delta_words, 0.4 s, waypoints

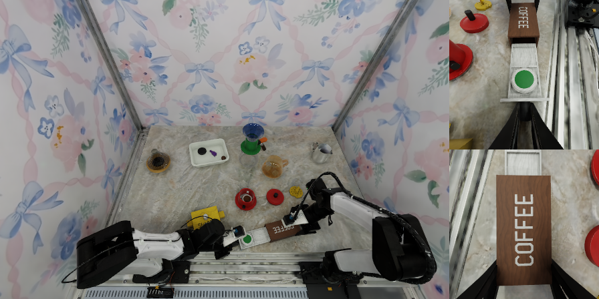R 295 855 284, -42 90 -11, -25 0 97, 66. L 46 853 220, 72 67 19, 25 0 -97, 16. Camera 879, 1 78 63, 100 -1 0

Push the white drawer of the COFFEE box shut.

R left 27 near 7 tipaway 0 close 41 L right 47 away 13 tipaway 0 close 16
